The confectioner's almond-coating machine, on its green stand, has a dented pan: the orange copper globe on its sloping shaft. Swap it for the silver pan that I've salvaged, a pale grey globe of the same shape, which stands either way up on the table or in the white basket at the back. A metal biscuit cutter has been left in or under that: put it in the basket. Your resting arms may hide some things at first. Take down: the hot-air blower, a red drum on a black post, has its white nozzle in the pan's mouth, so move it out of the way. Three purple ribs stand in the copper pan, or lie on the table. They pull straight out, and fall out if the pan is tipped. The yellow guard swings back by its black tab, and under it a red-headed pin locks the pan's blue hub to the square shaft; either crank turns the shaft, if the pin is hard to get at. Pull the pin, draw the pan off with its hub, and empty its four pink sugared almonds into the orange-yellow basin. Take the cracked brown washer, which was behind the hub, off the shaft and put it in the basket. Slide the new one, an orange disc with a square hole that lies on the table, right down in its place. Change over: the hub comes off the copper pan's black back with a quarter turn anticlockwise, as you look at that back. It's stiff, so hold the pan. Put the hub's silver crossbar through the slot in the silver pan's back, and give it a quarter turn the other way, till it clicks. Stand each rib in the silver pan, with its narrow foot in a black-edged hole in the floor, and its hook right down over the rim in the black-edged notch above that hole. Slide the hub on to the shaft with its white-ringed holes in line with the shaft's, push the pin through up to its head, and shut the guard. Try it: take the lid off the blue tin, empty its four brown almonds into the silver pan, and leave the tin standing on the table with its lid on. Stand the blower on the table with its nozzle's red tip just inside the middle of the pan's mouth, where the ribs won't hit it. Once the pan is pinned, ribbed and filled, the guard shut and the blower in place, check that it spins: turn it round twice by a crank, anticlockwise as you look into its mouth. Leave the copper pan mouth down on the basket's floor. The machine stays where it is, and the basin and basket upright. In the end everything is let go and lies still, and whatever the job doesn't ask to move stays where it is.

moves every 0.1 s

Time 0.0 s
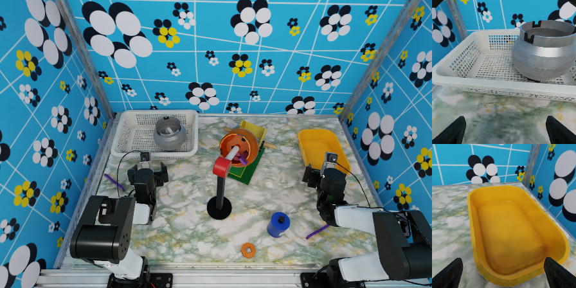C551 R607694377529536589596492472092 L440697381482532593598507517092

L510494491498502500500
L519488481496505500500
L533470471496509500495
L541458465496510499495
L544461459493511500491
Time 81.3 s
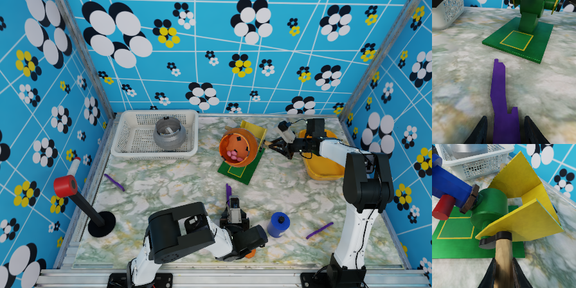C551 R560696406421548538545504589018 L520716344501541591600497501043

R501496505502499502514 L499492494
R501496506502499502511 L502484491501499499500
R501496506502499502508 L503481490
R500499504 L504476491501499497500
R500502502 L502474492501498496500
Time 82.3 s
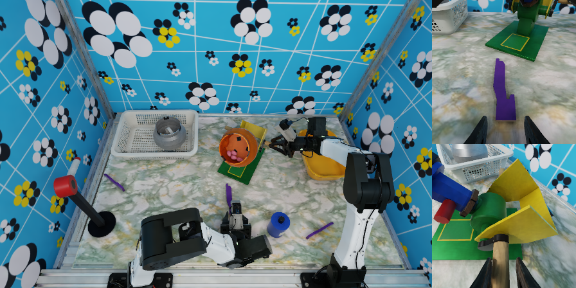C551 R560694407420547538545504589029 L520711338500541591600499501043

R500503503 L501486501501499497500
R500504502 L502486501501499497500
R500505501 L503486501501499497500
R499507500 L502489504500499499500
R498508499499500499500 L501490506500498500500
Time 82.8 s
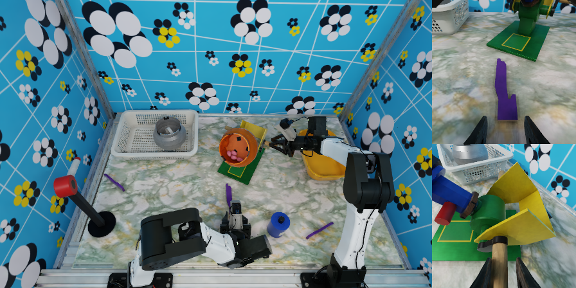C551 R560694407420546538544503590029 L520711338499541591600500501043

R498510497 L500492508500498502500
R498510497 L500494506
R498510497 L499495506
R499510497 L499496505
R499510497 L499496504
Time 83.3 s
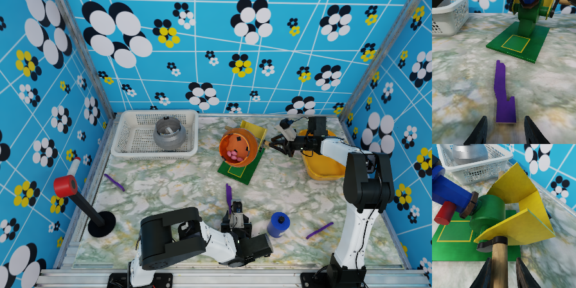C551 R560694407420546538544503590029 L521710338498541591600500502043

R500509497 L499496504
R500509498 L499496504
R500509497 L499496504
R499509497 L499496504
R499509497 L499496504
R500509497 L500496504
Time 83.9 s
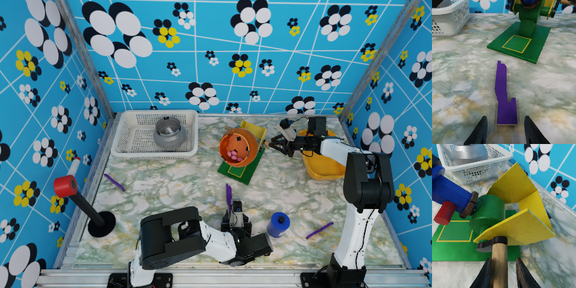C551 R560694407420545538544502590029 L520710339498541591600501502043

R500509497 L501496502
R500509497 L501497501
R500509497 L500498500
R500509497
R500509497
R499509497
R499509497 L500498500
R500509497 L500498500
R500509498
R500509497
R500509497
R500509497 L501498500
R500509497
R500509497 L501498500
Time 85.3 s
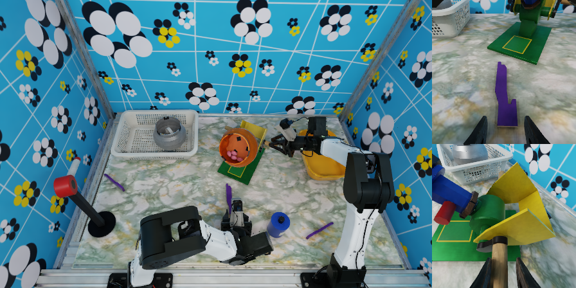C551 R560694407420546538544503590029 L520710339497541591600502503043

R500509497
R500508498 L501498500
R500506499 L501498500
R501504501 L501498500
R501504501
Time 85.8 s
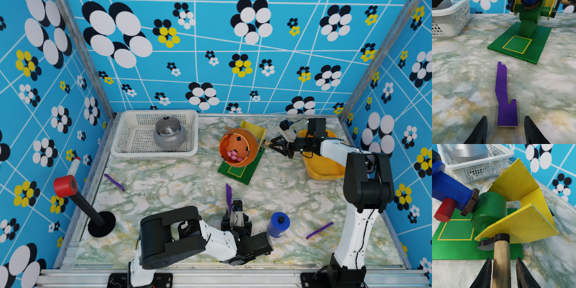C551 R560695407420546538544503590029 L520710339497541591600502503043

R501508500499501498511 L501498501
R502513500498501497511 L501498500
R513504495498501497507
R524494489499501499500
R525480482498501498500
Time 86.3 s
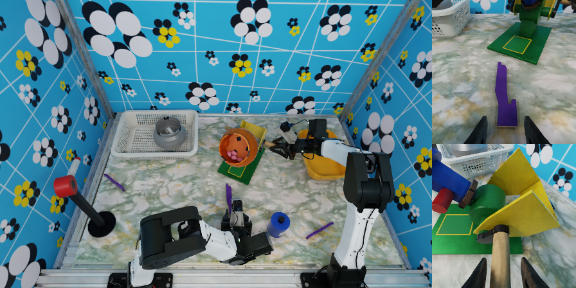C551 R563698406421549538545504589039 L520710339497541591600502503043

R525466477497502498500
R490456470494502498500
R460455465491502498500
R435479470485498503495
R427503479481495507495
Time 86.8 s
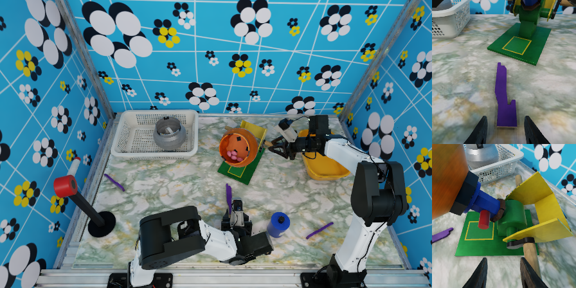C551 R554686396421551532543510590037 L520709339497541591600501503043

R456512491483498506500
R482509500489501504500
R498497505496503502500
R501488507500503502500
R501488504
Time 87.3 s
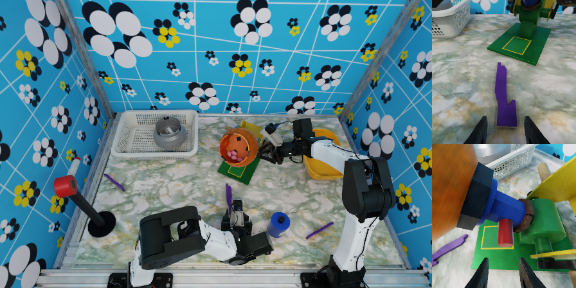C551 R545692393419553524541524588035 L520709339497541591600501503043

R501489501500501502500
R502489501
R502489500
R501489500
R501489500
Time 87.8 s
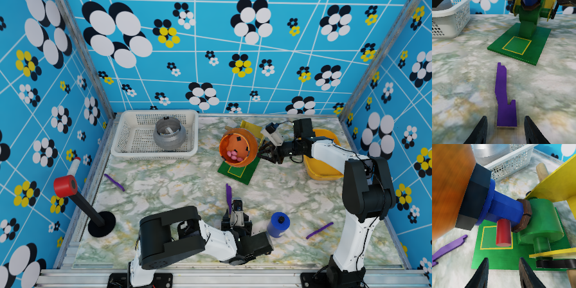C551 R546692393419553524542524588035 L520709339497541591600501503043

R500489500
R500489500
R500489500
R500489500
R500489500
R500490500
R500490500
R500490501
R500490501
R500490501
R500490501
R500490501
R500490501
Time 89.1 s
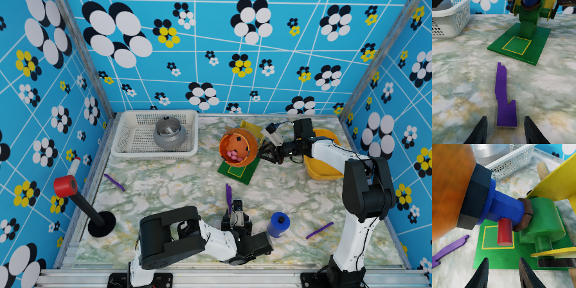C551 R546692393418553524542526587035 L520709339497541591600501503043

R500490501
R500491502
R500495501
hold
R500502500
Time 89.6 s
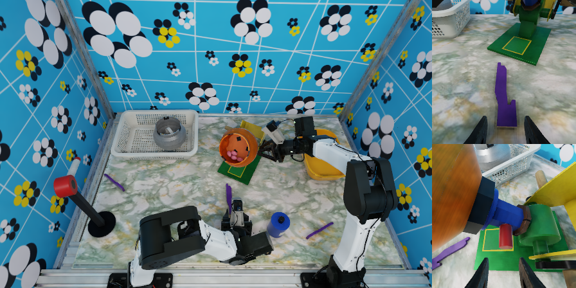C551 R546689393418552525542524588035 L520709339497541591600501503043

R500502500
R500502500
R500502500
R493502507500501500500
R487501514
R481502517
R477509516
R482520509497502498500
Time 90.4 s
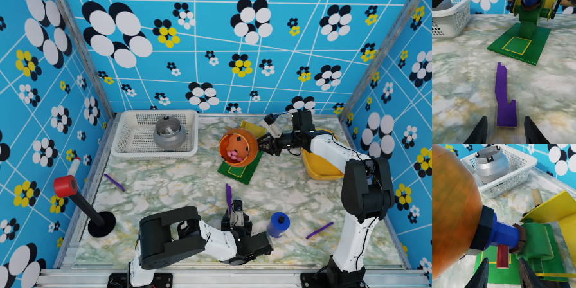C551 R541684397417549526541523588035 L520709339497541591600501503043

R489524506496502498500
R497523503496502498500
R497522499496501498500
R497523498496500498465
R498523499497500498465
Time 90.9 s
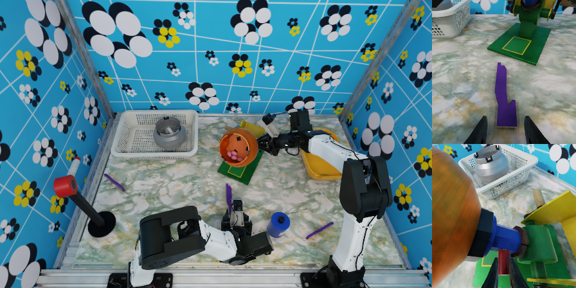C551 R540684398417549527542524587014 L520709339497541591600501503043

R498523499497500498487
R497523498497500498500
R497523498497500498500
R497523498497500498500
R507524494496500497500
R515525490496500497500
R520523488496501497500
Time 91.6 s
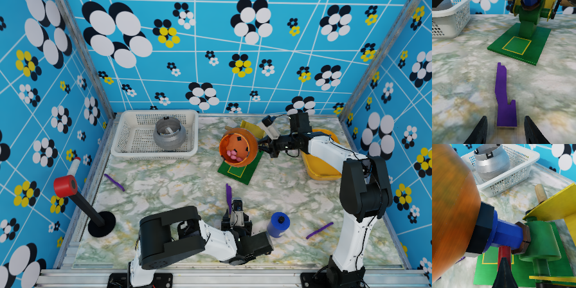C551 R541686397417549526542525587000 L520709339497541591600501503043

R518518489497500497500
R516510490
R512502491
R511499490
R511498489501499500500
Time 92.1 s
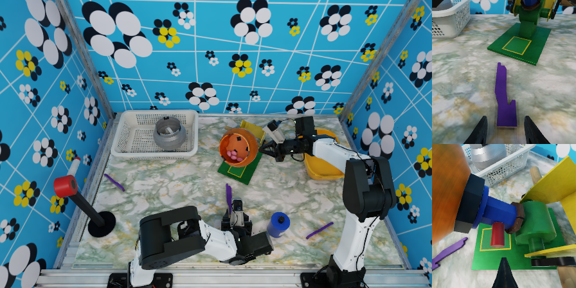C551 R547690395418552525544527586000 L520709339497541591600501503043

R510497490
R509498490
R508498491
R506499491
R504499492
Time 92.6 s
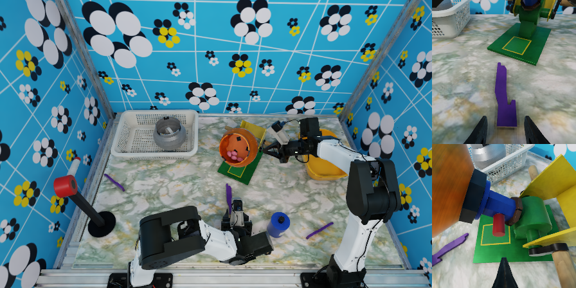C551 R550690393418552526544526586000 L520709339497541591600501503043

R502499493
R501500494
R502500494
R502500494
R501500494
R501500495
R501500495
R501500495
R501500495
R501500495
R501500495
R501499496
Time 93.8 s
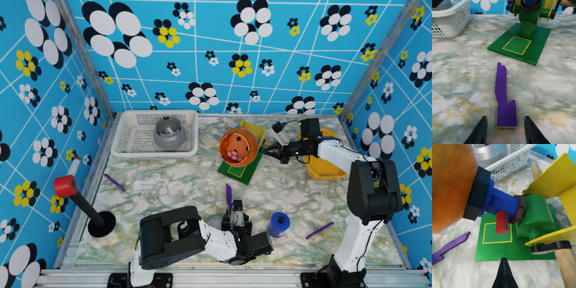C551 R550690392418552525543526586000 L520709339497541591600501503043

R501499498
hold
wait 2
R497500504501499500518
R493499508503499500518
R488499511503499499529
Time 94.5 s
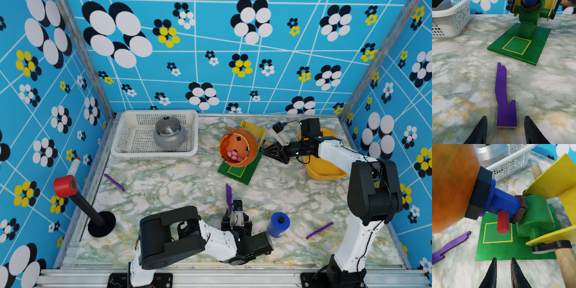C551 R550689392418552525543526587021 L520709339497541591600501503043

R484499514503499499517
R486499514503499499509
R490504512
R495510510
R497512509
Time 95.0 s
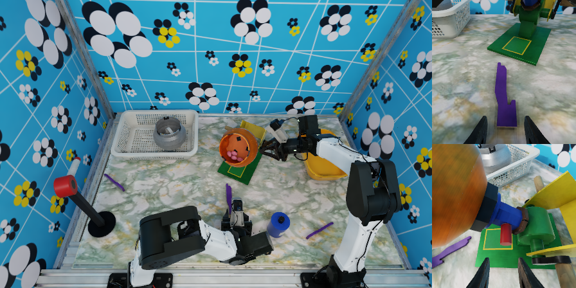C551 R547686393417550525541522589033 L520709339497541591600501503043

R497512507498502498500
R497512504497502498500
R497512504497502498500
R497512504497502498500
R497512504498501498500
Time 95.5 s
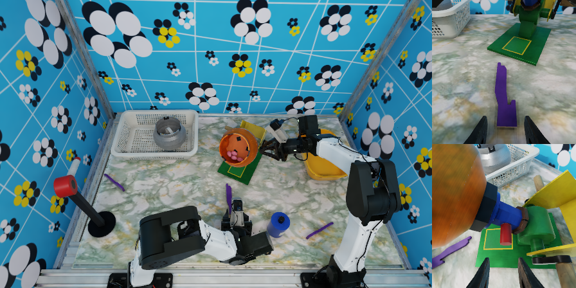C551 R547686393417550525541523588033 L520709339497541591600501503043

R497512504498501498500
R497512505498501498500
R497512504498501498500
R497512504498501498500
R497512504498501498500
R497512504498501498500
R497512505498501498500
R498512505498501498500
R499509505
R500504505
R499503504
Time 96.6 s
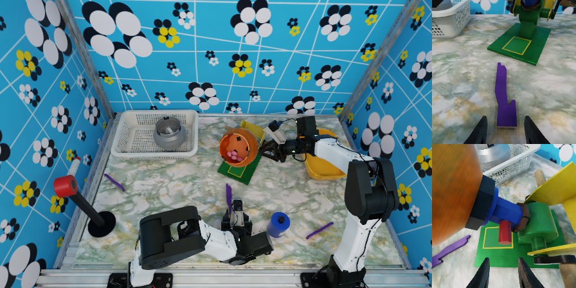C551 R547689393418552524541524588033 L520709339497541591600501503043

R499502504
R499502504
R499502504
R499502504
R499502504
R499502504
R499501504
R500500503
R500499502
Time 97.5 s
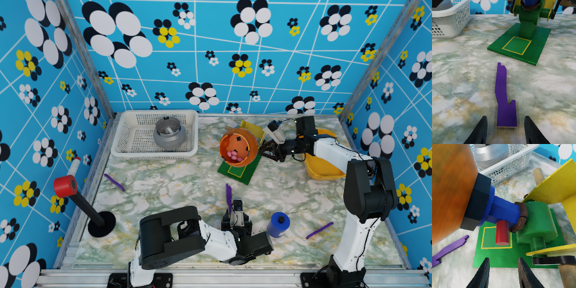C551 R547689394419553525542524587033 L520709339497541591600501503043

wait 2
R491500505501501502500
R483502509500502503500
R476500513501502503500
R475498515501501503500
R484494513502502502500
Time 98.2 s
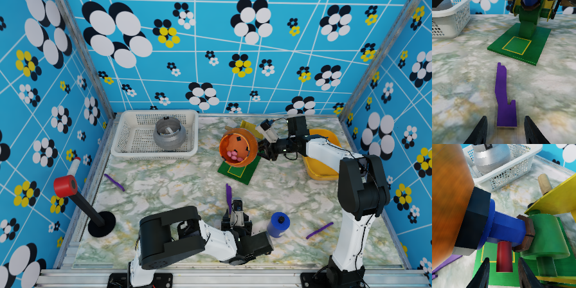C551 R539690396417550525542526587033 L520709339497541591600501503043

R494493510502502501500
R501498502
R503501498499501499500
R502501497499500499467
R502502496499500500467
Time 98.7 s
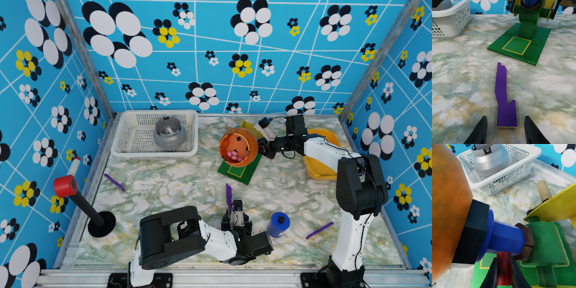C551 R538690398417550526542526587015 L520709339497541591600501503043

R502501497499500500485
R503501497499501499485
R503502497499501499485
R512502493
R520502490499500500490
R524503486
R523502485
R524502484
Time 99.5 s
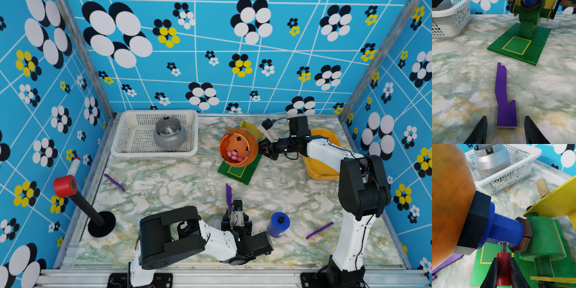C551 R541690396416548525541525588015 L520709339497541591600501503043

R522502485498501498490
R520501486498501498490
R519501486498501498490
R518501487498501498490
R518501487498501498490
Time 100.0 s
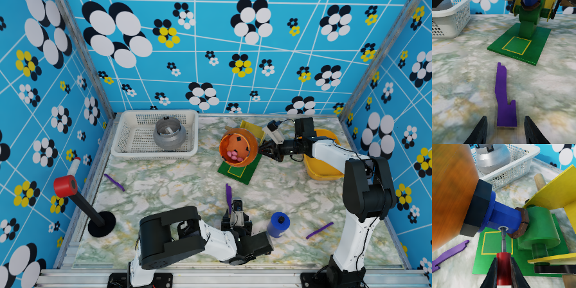C551 R545690394416548525541525588015 L520709339497541591600501503044

R517501487498501498490
R515501488498501498490
R512500489498501498490
R508498490
R506496491
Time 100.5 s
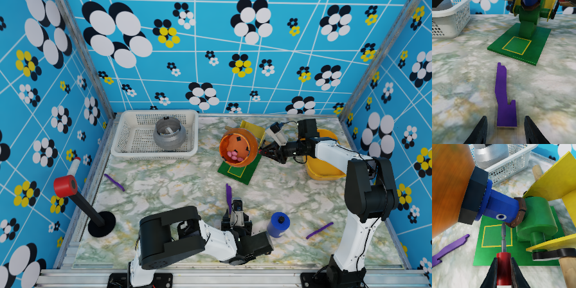C551 R548691393417550525542527587015 L520709339497541591600501503044

R505495492
R505494492
R505494493
R505494493
R505494493
R505494493
R505494493
R504493494
R503494496
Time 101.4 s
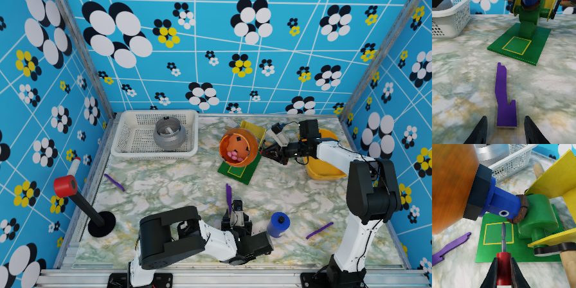C551 R549690391417550525542526587015 L520709339497541591600501503044

R501497498
hold
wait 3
R510505488502500500490
R519509478505499499490
R520508479507499500490
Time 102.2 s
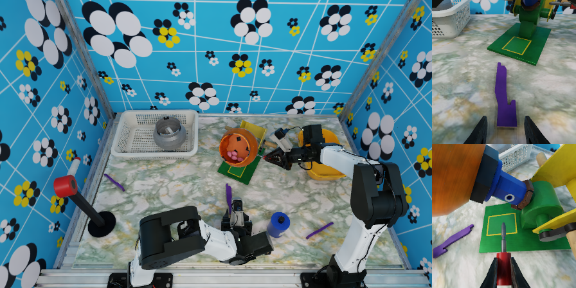C551 R554693386418552525543527586015 L520709339497541591600501503044

R514508480511497499490
R507511478514494499490
R504516470515493499490
R502510480513494499490
R504509483514495499490
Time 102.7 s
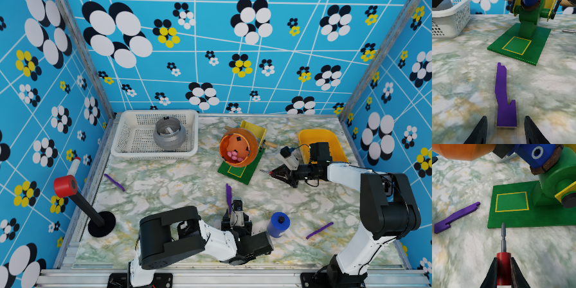C551 R558701374419553527541517590015 L520709339497541591600501503044

R504510484516495498490
R506516477516495498490
R505522482513496498490
R503524491511496499490
R501523501509497500490
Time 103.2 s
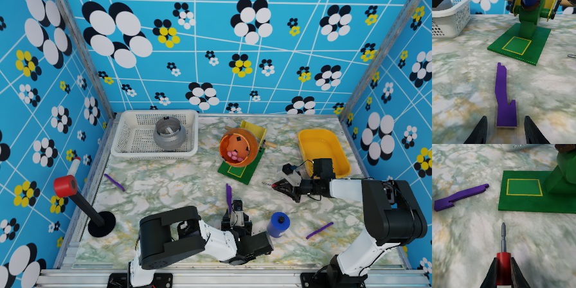C551 R560709364420552530537505593015 L520709339497541591600501503044

R499526505506498500490
R498524504503498501490
R498520503
R498512503
R498508502
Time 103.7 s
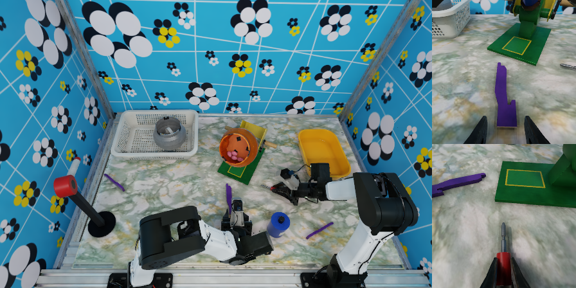C551 R561715365420552531536500593015 L520709339497541591600501503044

R498506500500499502514
R498506499499499502511
R498505498499499502510
R498504498
R498504498
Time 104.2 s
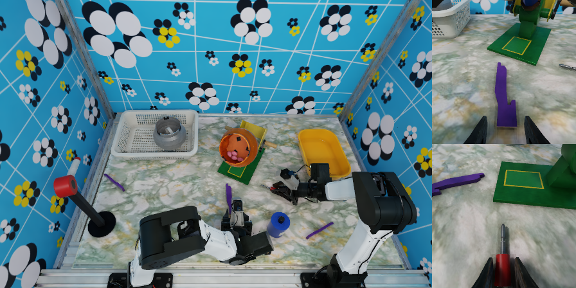C551 R561716366420551532536499593026 L520709339497541591600501503044

R498504497
R504493497
R509481497499499502500
R514473495
R515464495
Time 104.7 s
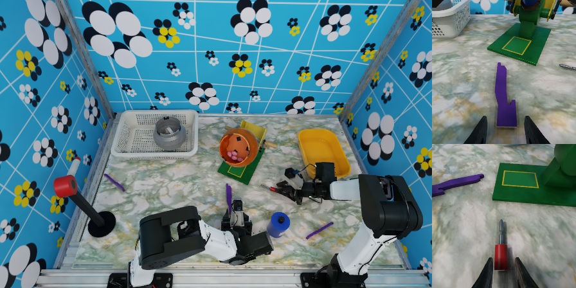C551 R565712365421551533538499593026 L520709339497541591600501503044

R509473495500498502500
R502486493497497502500
R497496493496497503500
R497497496497498502500
R496498498498498502500
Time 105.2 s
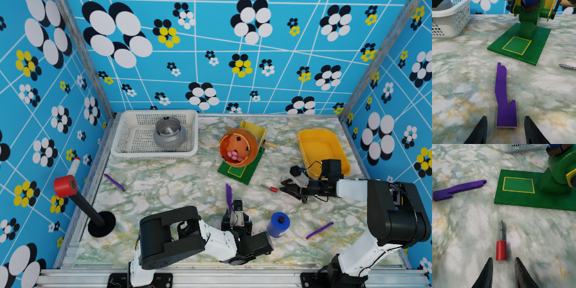C551 R567708364420551532537499593026 L520709339497541591600501503044

R496500497497499501500
R496500498497499501500
R497500498498499501500
R498500498
R498500498
R497500498
R497500498
R498500498
R498500499
R498500499
R497500498
R498500499
R498500498
R498500499
R497500498
R497500498
R498500499
R498500499
R498500499
R498500499
R498500499
R497500498
R497500498
R498500499
R498500499
R498500499
R498500499
R498500499
R498499499
R498499500
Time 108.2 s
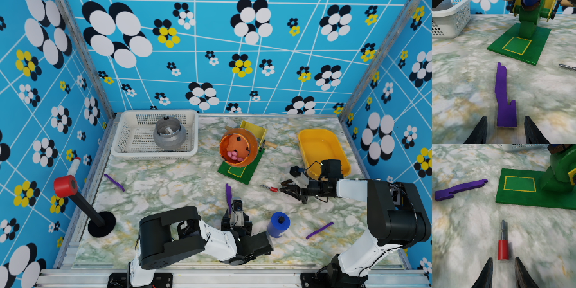C551 R567708363420551531536500593026 L520709339497541591600501503044

hold
R498499501
R498498501
R498498501
R498499501
R498499501
R498499501
R498498501
R498499501
R499499501
R499499501
R499498501
R499498501
R499498501
R499499501
R499498501
R499499501
R499499501
hold
hold
R499499501
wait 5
L504484506497499495500
L507468512493497491500
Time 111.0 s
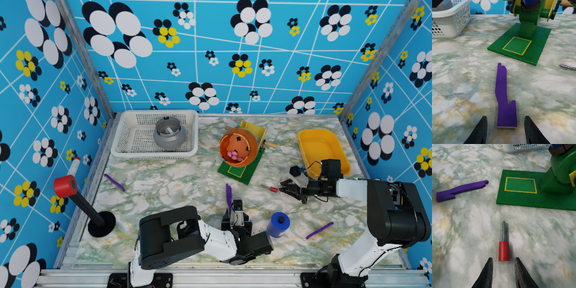C551 R566708363420551531536500593026 L520707340497542591600500503044

L512445520488495484500
L514432524485494479500
L511430523481495479493
L507437520479497481493
L506444518477498483491
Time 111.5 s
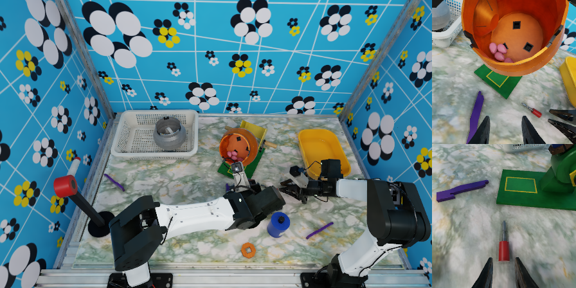C551 R566708363420551531536501593026 L527675353504553585594469515036

L506448517476499482495
L505449521476500480495
L506452525476500477500
L503469539477502474500
L503485550478503472500
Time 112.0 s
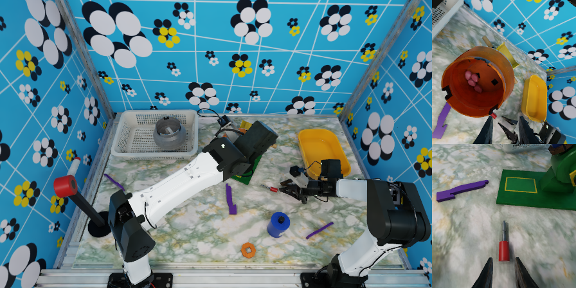C551 R566708363420551531536501593026 L526646369521563575576442528031

L505505534482505481500
L514512513487507489500
L520514494491508494500
L519509492494507496500
L513508495496505498500
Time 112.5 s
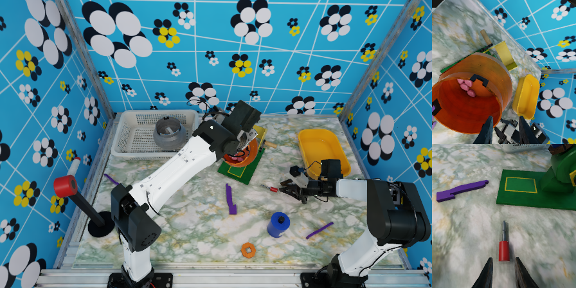C551 R566708363420551531536501593026 L525647376529568567570437534031

L510509496497504499500
L509509497497503500500
L509509497497503500500
L509508498497503499500
L509508498498503499500
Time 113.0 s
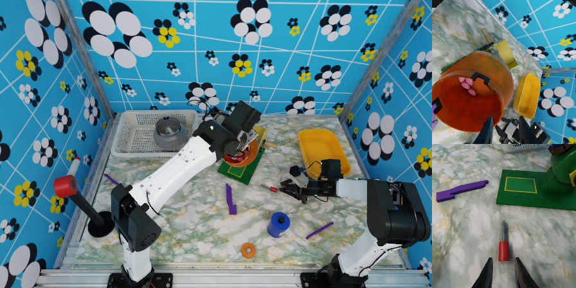C551 R566708363420551531536501593026 L525647375529569566570437534031

L510507499498503499500
L509507499498503499500
L509507499498503499500
L509507499498503499500
L509507499498503499500
L509507499498503499500
L509507499498503499500
L508506500
L506505501
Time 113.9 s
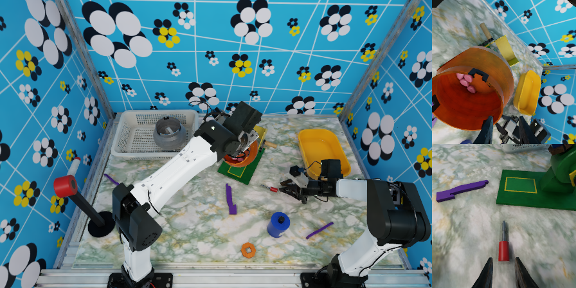C551 R566708363420551531536501593026 L526648375531570564570437534031

L504503501
L503501501
L503501501
L503501501
L502501501
L502501501
L502501501
L502501501
L502501501
L502502501
L501502501
L501502501
L501509506500499497500
R500500501500499501500 L501516511499499494500
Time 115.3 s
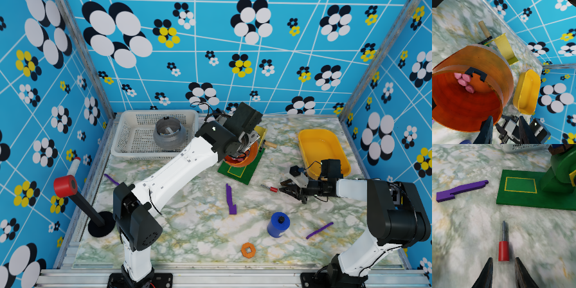C551 R566708363420551531536501593026 L528651375532570563570437534031

L503521516499499495500
L505515519501500496500
L505503517503499496500
L504502512502500498500
L500499506
